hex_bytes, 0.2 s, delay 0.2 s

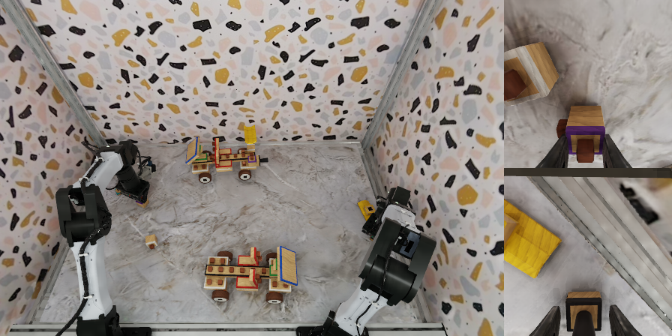R 397 886 417, 18 97 19, 74 0 -68, 48. L -446 869 574, 0 100 -2, 92 0 -40, 31. Camera 907, -2 77 63, 100 3 0

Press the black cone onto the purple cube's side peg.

8047FB8038048067FA9348008008008067F7800C63
